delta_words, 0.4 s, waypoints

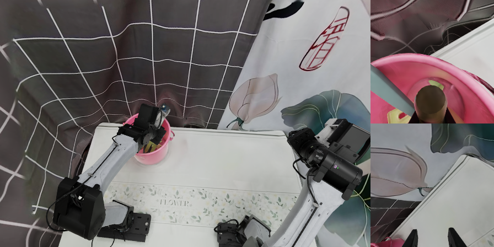R 356 564 307, 9 67 74, 64 53 -56, 34. L -101 752 446, 16 80 58, 84 20 -50, 22. Camera 913, 2 85 53, 100 -2 0

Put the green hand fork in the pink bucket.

R left 1 down 1 tipaway 0 open 1 L left 1 tipaway 0 open 13
